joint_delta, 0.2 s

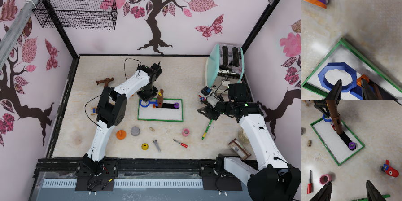R joints 1 63 51 -48 -31 -41, 259 -213 179, 42 52 -74, 77 -63 0, 55. L joints -32 133 113 -71 1 -72, 371 57 50, -1 -1 -100, 64 -77 0, 31. Camera -120 42 918, 49 0 -87, 0 -100 0

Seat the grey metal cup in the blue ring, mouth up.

R510502502500506511502 L527415447500531587501
